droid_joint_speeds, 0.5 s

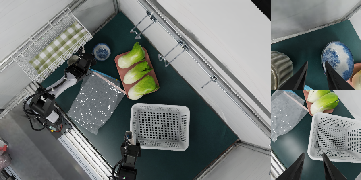R joints 35 81 77 -53 -3 -17, 288 -95 217, 40 35 -84, 77 -62 11, 47. L joints 15 105 62 -8 -18 -48, 427 465 65, 50 43 -75, 84 -45 30, 45. Camera 420 9 1398, 6 8 -100, 74 -67 -1

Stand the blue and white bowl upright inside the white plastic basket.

[0.13, 0.09, 0.15, -0.12, -0.05, -0.43, 0.50, 0.03, 0.11, 0.05, 0.07, 0.02, 0.01, 0.53]
